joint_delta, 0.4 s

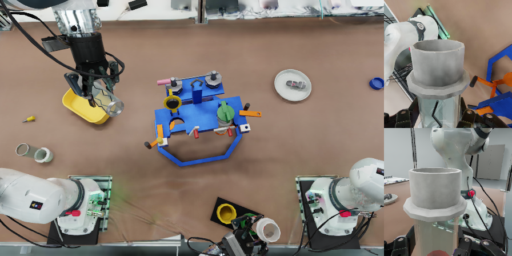R joints 151 53 -45 -96 7 58 151, -102 -197 174, 48 -86 -17, -87 -49 0, 54. L joints -15 -14 -10 -114 -19 67 -83, 254 295 424, -59 2 -81, 66 -57 -49, 53. Camera -14 30 934, 33 2 -94, 0 -100 -2

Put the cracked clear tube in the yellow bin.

R500500500500500500500460 L525479533420556591569460
